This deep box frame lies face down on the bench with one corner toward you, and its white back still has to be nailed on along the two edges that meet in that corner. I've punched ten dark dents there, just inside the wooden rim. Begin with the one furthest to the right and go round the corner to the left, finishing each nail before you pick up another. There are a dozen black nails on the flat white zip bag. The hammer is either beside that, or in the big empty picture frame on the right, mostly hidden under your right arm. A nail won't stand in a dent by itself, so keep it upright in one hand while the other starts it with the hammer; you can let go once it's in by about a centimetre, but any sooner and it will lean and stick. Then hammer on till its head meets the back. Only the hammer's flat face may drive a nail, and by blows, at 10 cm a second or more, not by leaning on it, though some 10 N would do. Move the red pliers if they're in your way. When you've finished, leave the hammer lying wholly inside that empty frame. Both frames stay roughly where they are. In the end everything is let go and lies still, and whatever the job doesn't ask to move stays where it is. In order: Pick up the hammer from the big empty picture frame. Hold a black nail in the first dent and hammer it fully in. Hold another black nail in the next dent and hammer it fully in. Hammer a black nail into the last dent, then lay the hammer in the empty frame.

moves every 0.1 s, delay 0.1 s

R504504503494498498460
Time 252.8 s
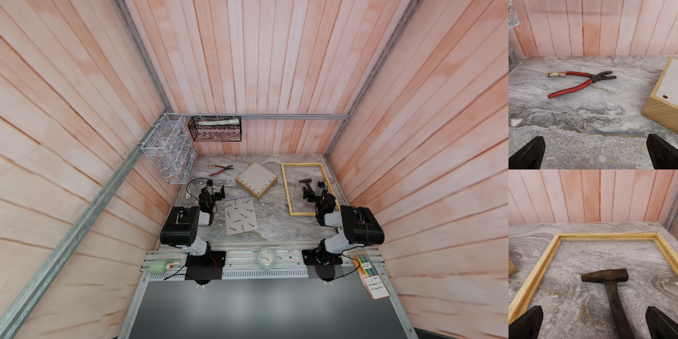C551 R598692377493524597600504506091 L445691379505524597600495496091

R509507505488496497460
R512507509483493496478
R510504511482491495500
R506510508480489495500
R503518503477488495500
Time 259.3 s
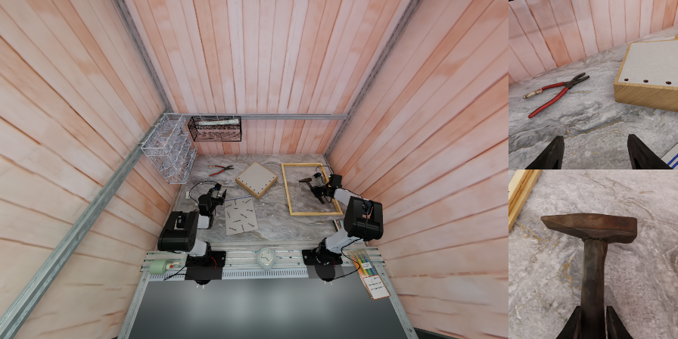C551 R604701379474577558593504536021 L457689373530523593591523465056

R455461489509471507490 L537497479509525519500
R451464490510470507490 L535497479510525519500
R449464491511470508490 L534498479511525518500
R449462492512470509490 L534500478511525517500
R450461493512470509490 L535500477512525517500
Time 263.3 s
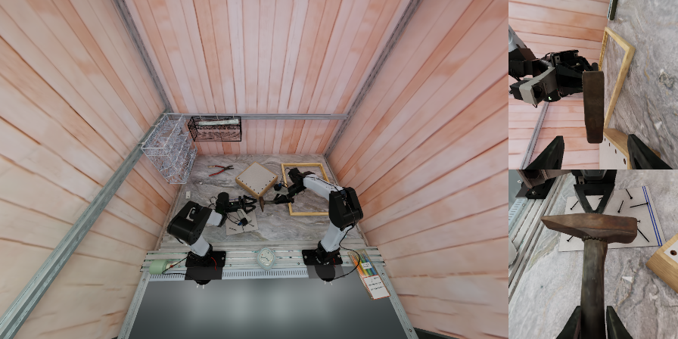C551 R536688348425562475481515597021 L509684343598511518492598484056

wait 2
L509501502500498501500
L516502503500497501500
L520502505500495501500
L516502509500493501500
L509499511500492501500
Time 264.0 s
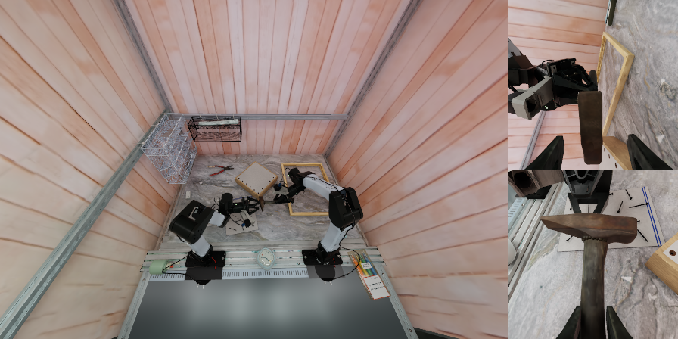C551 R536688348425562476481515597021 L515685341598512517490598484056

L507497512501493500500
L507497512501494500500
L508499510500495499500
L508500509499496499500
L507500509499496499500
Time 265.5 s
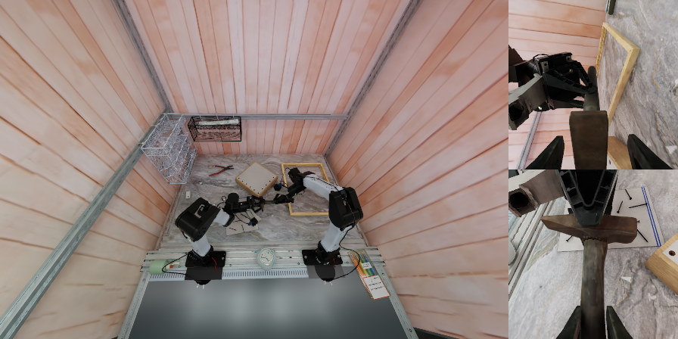C551 R536688348425562476481515597021 L520686345597513523490598483056

L500497501
L500497500
L500497500
L500498500
L500498500
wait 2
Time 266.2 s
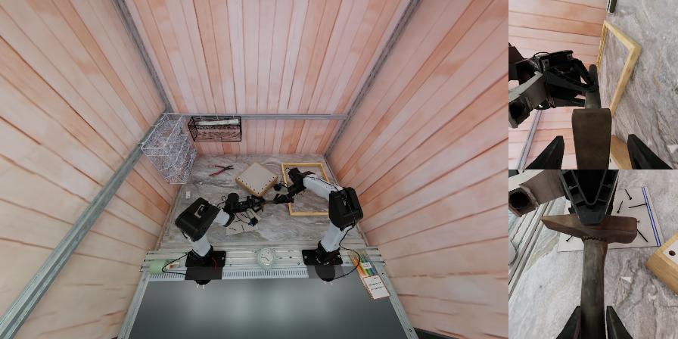C551 R536688348425562476481515597021 L520685345596513523491598484056

hold
L500499500501500500460
L500499499501500500460
L500499500501500500461
L500500499500500500479
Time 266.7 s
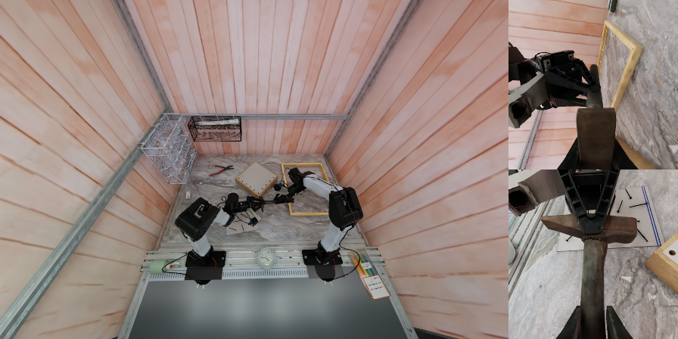C551 R536688348425562476481515597021 L520685345596513523491598484022

L500500499500500500479
L500501499500500500479
L500500499
L500500499
L500500499
hold
R500500500500500500534
R500500500500500500534
R500500500500500500528
R501503500 L501492501504501498490
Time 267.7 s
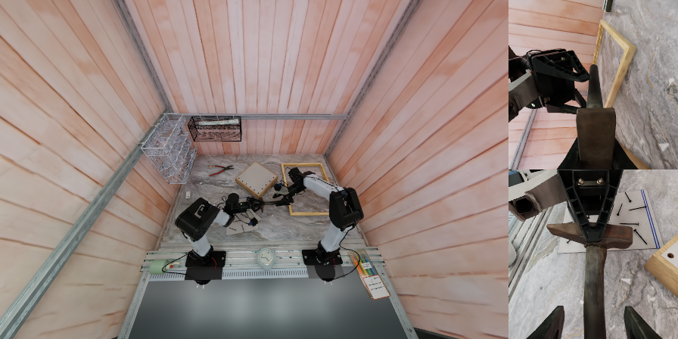C551 R536687348424561476480514597054 L520689345596517523488597479022

R502505500 L502487502506501496490
R502505500 L502486502506502496490
R502505500 L502487502506502496490
R504503501 L502488502494500494490
R506501501 L502491501482499492490
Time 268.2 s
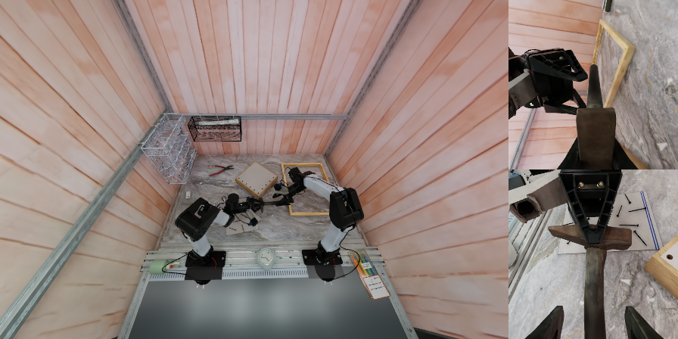C551 R536687348424561476480513597054 L520687345596515524490598481022

R508499502 L502494501471498491490
R509498502 L501496501465497490490
R507498502 L501496501473498492490
R504499501 L501496501461496489490
L501496501448495486490
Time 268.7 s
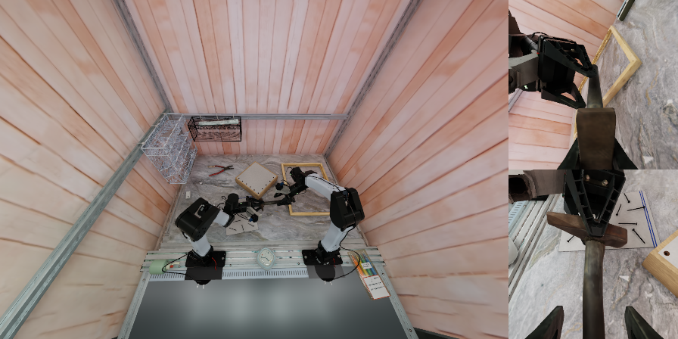C551 R538686348424561476480513597054 L520686345596514523500586449022

L501497502434493483490
L501497501427492481490
L501497501424492480490
R501501501 L501497502422492480490
R501503501 L501497502422492480490
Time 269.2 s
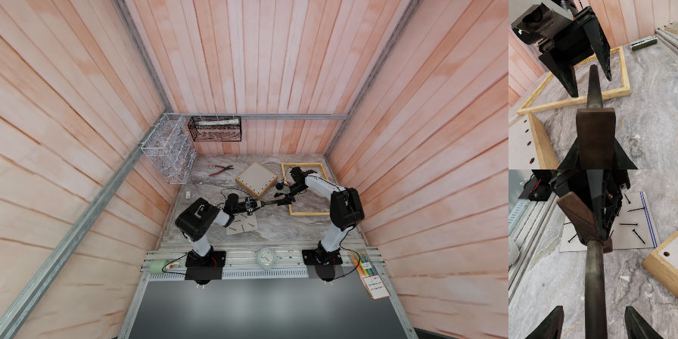C551 R538685349424561476480513597054 L520686345596514523519527406022

R502504500 L501497501421492480490
R501504500 L501497502421492480490
R501504501 L501497502421491480490
R501503501 L501497502421491480490
L501497502421491480490
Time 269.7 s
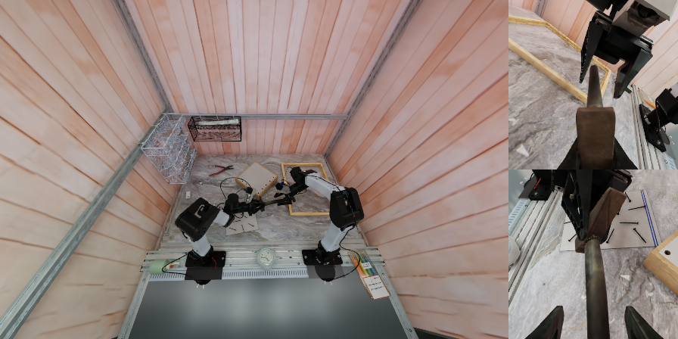C551 R538686349425561476480514597054 L520686345596514523526436428022

L501497502421491480490
L501497502422491480490
L501497502444494485490
L501497502465496491490
L501497502483498495490
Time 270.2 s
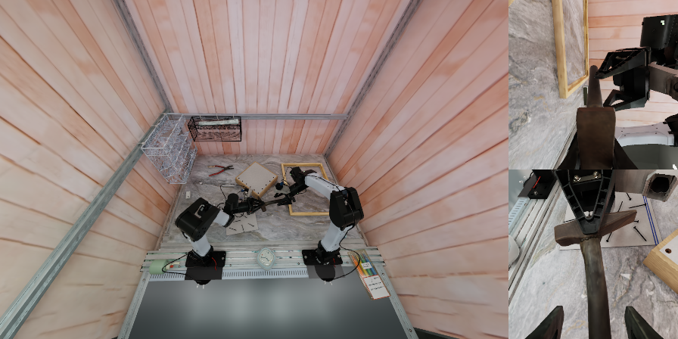C551 R538686349425562475480515597054 L520687345596514523512401510022

L501497502492499497490
L501497502497500498490
L501497502
L501497502
L501497502
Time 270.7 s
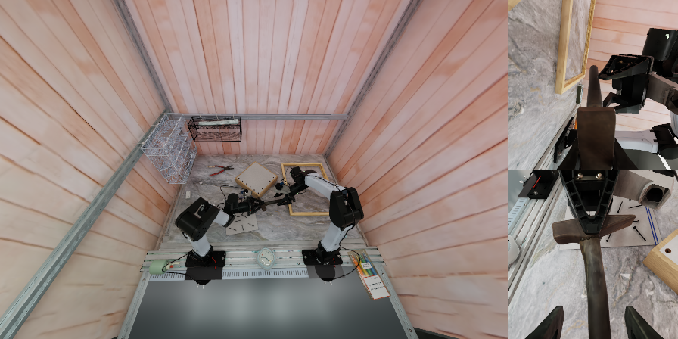C551 R538686349425562475480515597054 L520686345596514523509402518022

L500498502
hold
hold
hold
hold
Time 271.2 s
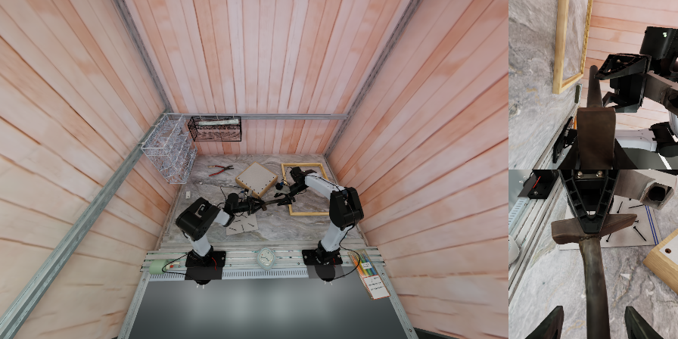C551 R538686349425562475480515597054 L520686345597512522509402517022

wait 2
R498502500500499500500
R496504499500497500500
R494506499500496500500
R494508498500495500500
R494508497500495500500
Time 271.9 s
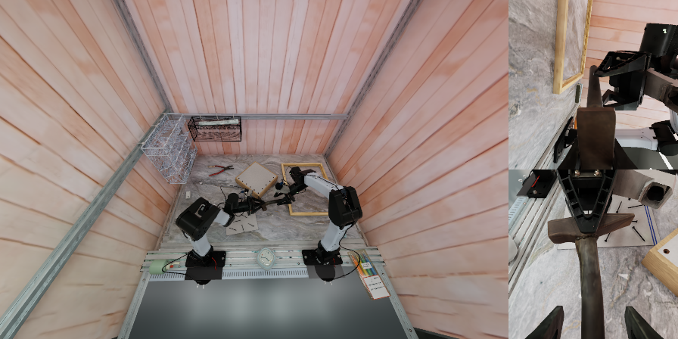C551 R538688350425562475479514597054 L520686345597512522509402517022

R495505496500496500500
R496503496500497500500
R498501496
R498501496
R498501496
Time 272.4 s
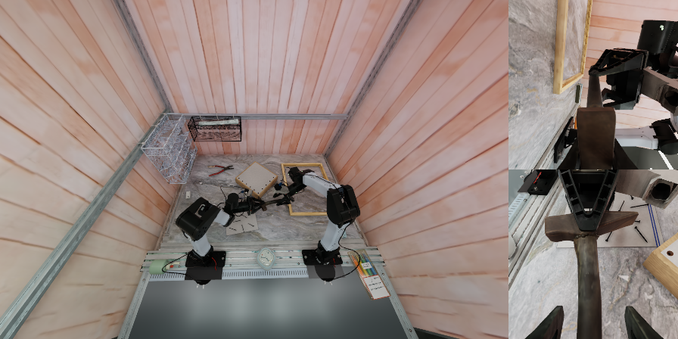C551 R537689350426562473476513596054 L520686345597512522509402517022

R498501496
R498501497
R499501497
hold
hold
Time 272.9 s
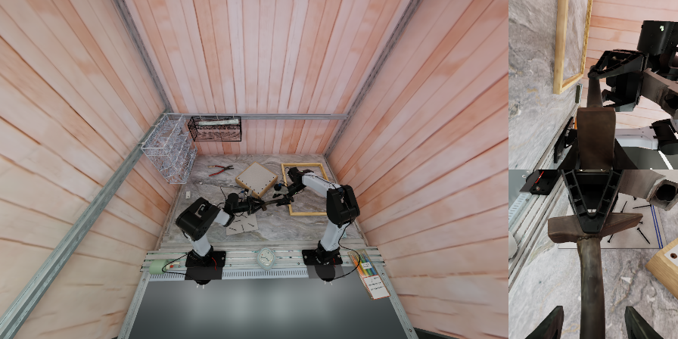C551 R537689349426562472475514596054 L520686345597512522509402517022

hold
R500500500500500500460
R500500500500500500460
R500500500500500500464
R500500501500500500480
R500500501500500500480
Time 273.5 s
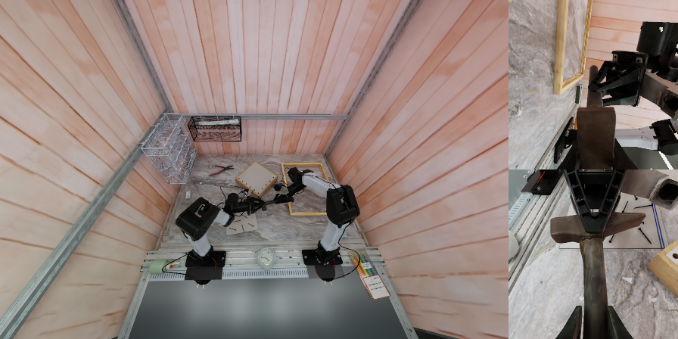C551 R537689348426561472475514596022 L520686345597512522509402516022

R500500501500500500480
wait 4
L501500499500500500527
L501500499500500500527
L500500500500500500523
R499496500 L499507499497499502500
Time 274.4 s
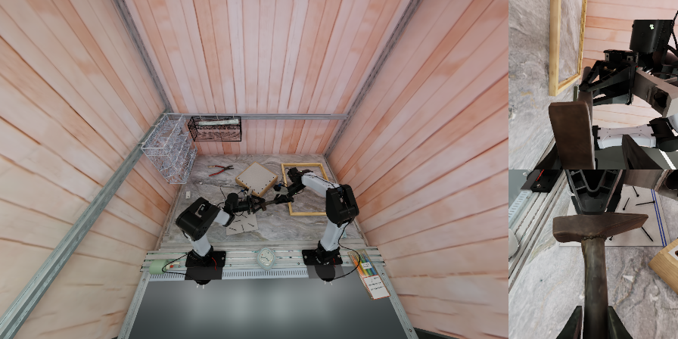C551 R537690349427562471475515596021 L521684346597510523507401514047

R499496501 L499507499496499502500
R499496501 L499507499497500502500
R499496500 L499507499497499502500
R499496500 L489506497497499502500
R499496500 L480505494497499502500
R499497500 L469504491497500502500
R499496500 L462503488497500502500
R499497500 L468503488497502502500
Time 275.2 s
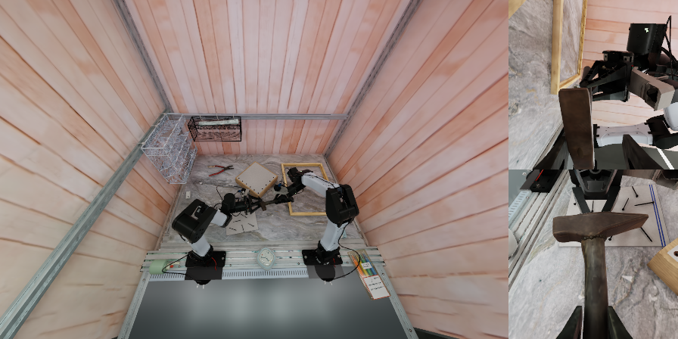C551 R537690349427562471475514596021 L515683345596510525506401514047

R500497499 L477505487497503503500
R503491510507500504490 L485514487489502509500
R506485521515500507490 L486522487482499515500
R509480531522500509490 L485527488478496520471
R510475538527500512490 L484531491475494523470
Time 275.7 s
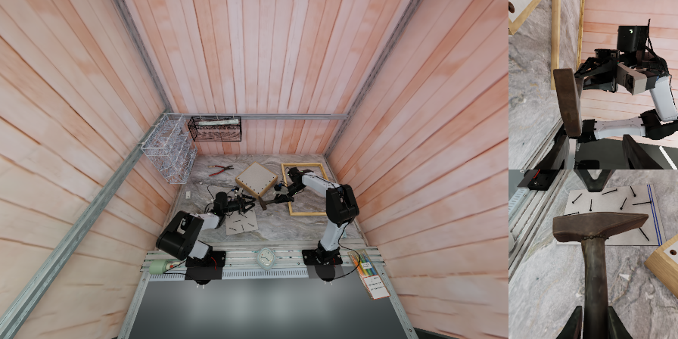C551 R539690352426563476475508597021 L507677343596514525511401513035

R509471541530499513490 L483540493472492525483
R508470541531497513490 L482547492469491527500
R506469540531497514490 L481549489469490527500
R505468540531496515490 L481545487470491527500
R504467540532496516490 L480542485472491527500
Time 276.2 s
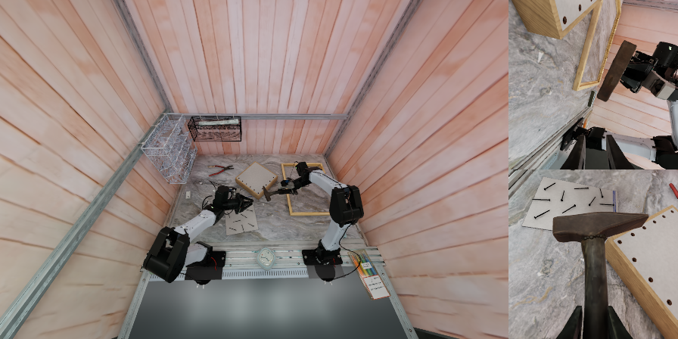C551 R545685366421561495477478595021 L503682345586541529530412536018

R504464541533496517490 L481538484473492526500
R504463542533496518490 L480538482473492526500
R504462543534495518490 L479539481472492527500
R504462544534495517490 L479541480471491527500
R503463544534495517490 L478541479471491527500
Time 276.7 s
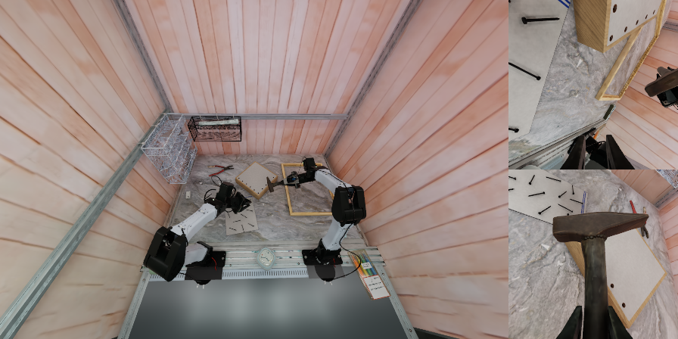C551 R549679378415552511480450584021 L500686345573563526544428553018

R504467544534495517490 L477539478470490527500
R505469543534495516490 L475537477470490527500
R506469544534494515490 L475535476471490527500
R507467543535494515490 L474534474471490528500
R507467543536494515490 L473534473471490528500
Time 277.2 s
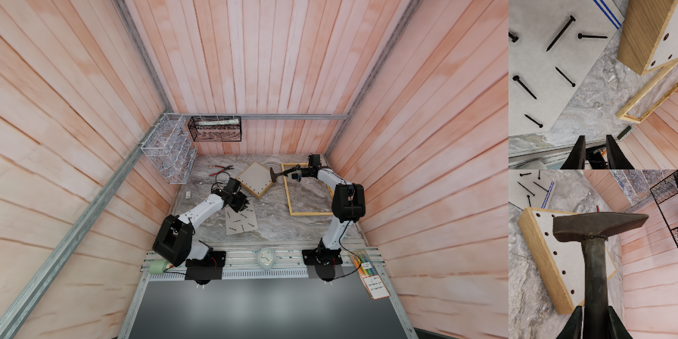C551 R554673394409533525489423563021 L497693345551585515553455572018

R508467543537495514490 L473532472470490528500
R509472543537495514490 L472531471470490528500
R510476542538495513490 L471529469470490529500
R511482540538496512490 L473528469475493523500
R511483537538497511490 L474526468480495518500
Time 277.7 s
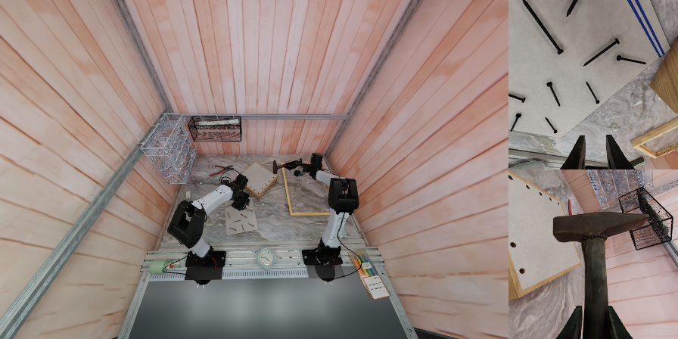C551 R557673408406513531500409540021 L495699345532595503553480583018

R509479527534498508490 L476521468484497514500
R508479523529499505490 L478522470485497512500
R508481519524500503490 L480525470485498511500
R508483518519502501490 L480526470485498511500
R508486517515503501490 L482526471486499510500
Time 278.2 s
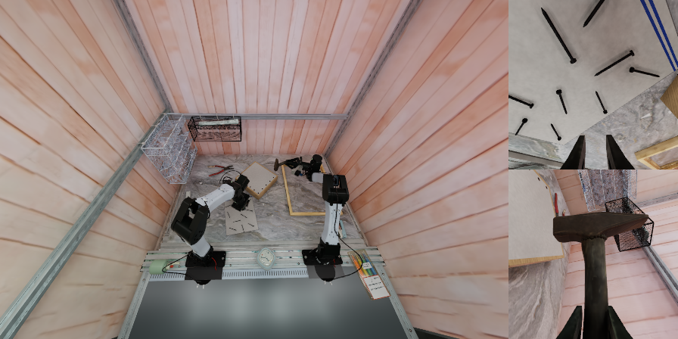C551 R560674417404499526507402520021 L493702344527596500551486585018

R507489515512504501490 L482523472486499510500
R506491513510505501490 L483523473487499509500
R505491511509506501490 L483524473487499510500
R505490511509506501490 L482525472486499510500
R505489511509507501490 L482523472486499510500
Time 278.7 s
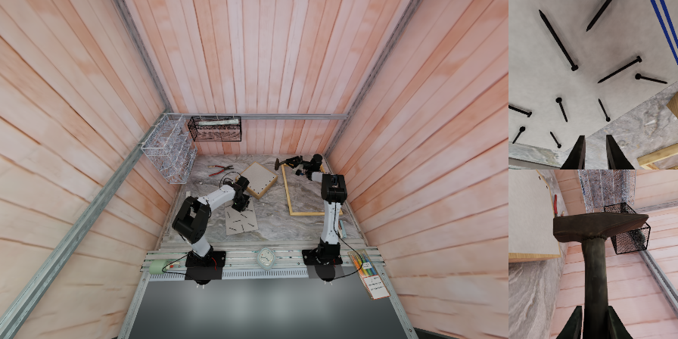C551 R560674418403498524506402518021 L493705345527596500551486585018

R505489511509507501490 L482523472486499509500
R505490510508507501490 L482524471487499509500
R505492510507506501490 L482523471487499509500
R503494507505505500490 L482520471486499509500
R502496505504503500490 L483517472486499509500
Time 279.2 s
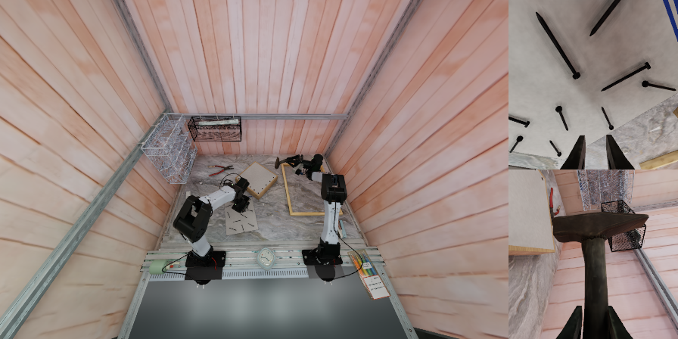C551 R561673420404496527507401512021 L493707344527596500551486585018

R500498502 L483516472486499509500
L482516472486499509500
L482516472486499509500
L483514473487499509500
L485509476489499508500
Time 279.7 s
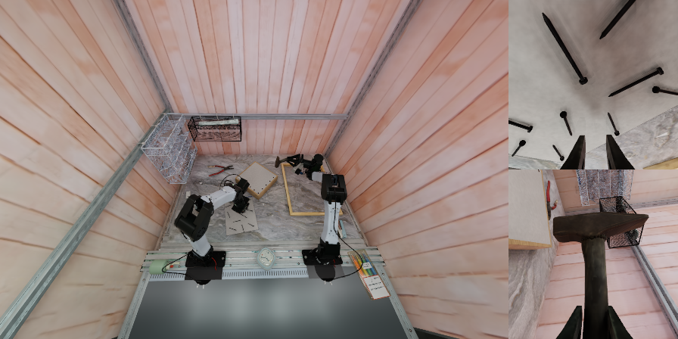C551 R562672421405495530508401509021 L491711342524597495551492585018

L489504482492499506500
L492501487495499504500
L495501491496500503500
L497500495
hold
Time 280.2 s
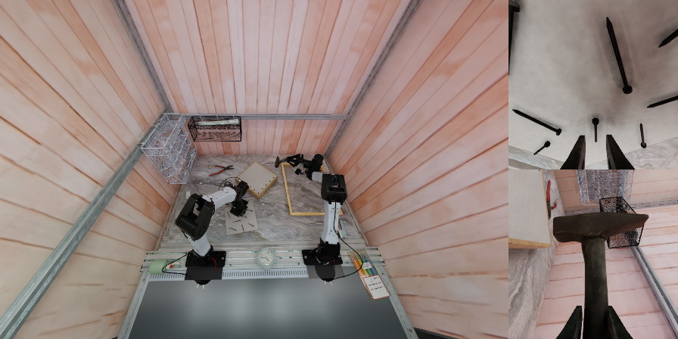C551 R562672421405495530507401509021 L488712338519598489551500586018

hold
L502499502
L502499502
L502499503
L502499503
L502499503
L502499503
L502499502
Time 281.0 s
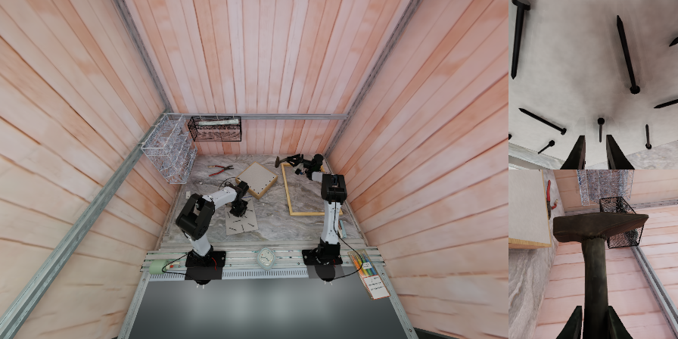C551 R562672421405495530507401509021 L488712337518598488551502586018

L501499502
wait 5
L501503500
L502506500
L503509500
L503511499
L502512498
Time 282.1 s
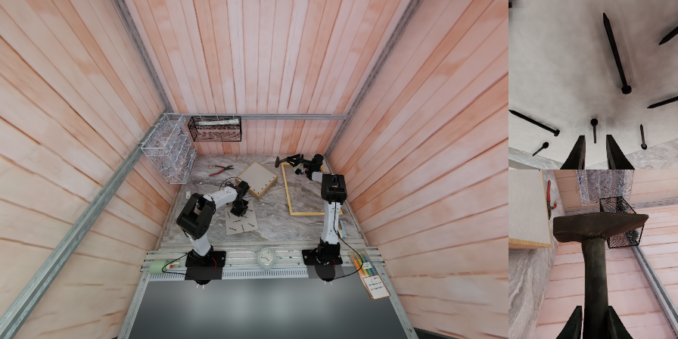C551 R562672421405496530507401509021 L489713338519598489551500586018

L501510497
L499508495
L498506495
L498505495
L498505495
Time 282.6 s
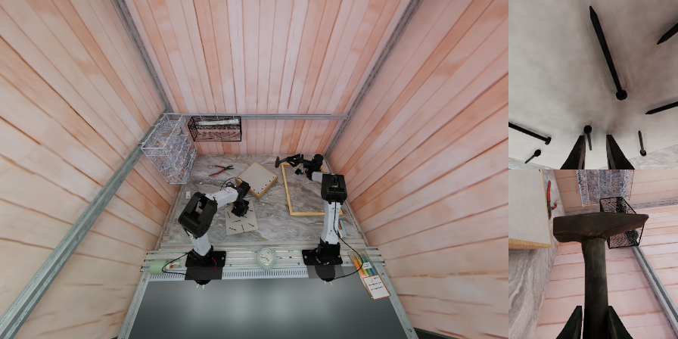C551 R562672421404496529507401509021 L490714339519598489551499586018

L498505495
L498505495
L498504495
L498504495
L498504495
L498504495
L498504495
L498504495
L498504495
L499491498
L500477501500500500500
L499477498
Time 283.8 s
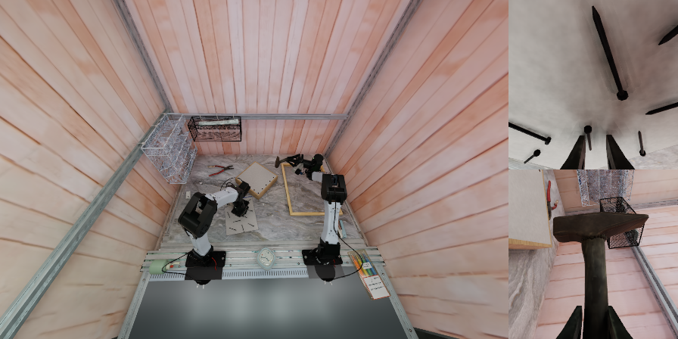C551 R562672421404496529507401509021 L490714338519598489551500586018

L499478497
L499485496
L499491497
L499497498
L499497499
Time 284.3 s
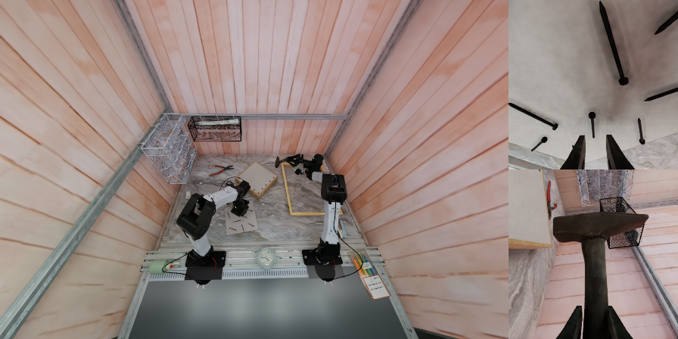C551 R562672421404496529507401509021 L490712337518598488551501586018

L500498501
L501499503
L501499502
L501498502
L501496502
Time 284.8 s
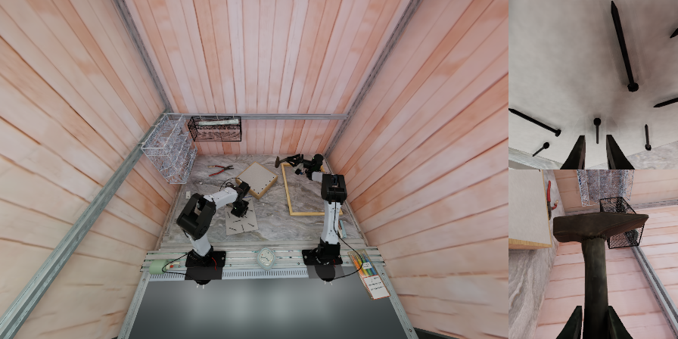C551 R562672421404496529507401509021 L489713337519598489551500586018

L500496502
L500496501
L500496501
L500496501
L500496501
L500496501
L500496501
L500496501
L500497501
L500498501
hold
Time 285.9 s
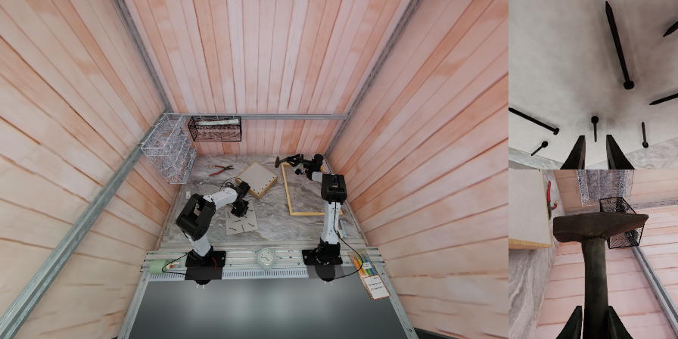C551 R562672421404496529507401509021 L490712337519598490551499586018

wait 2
L500502501
L500505502
L501508502
L501510502
L501510502
L500510501
L499510499
L499510498
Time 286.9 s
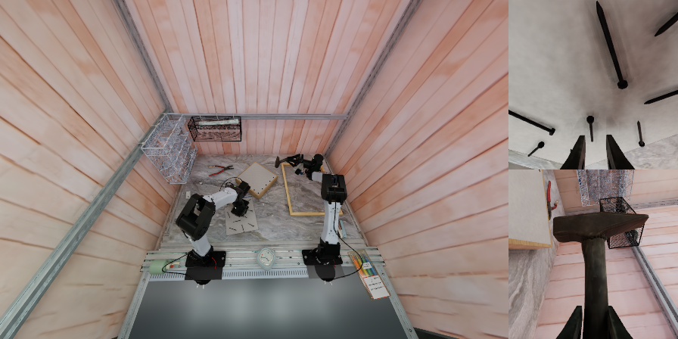C551 R562672421404496529507401509021 L490712338520598491551498586018

L499510498
L499510498
L499508498
L499504499
L499502500
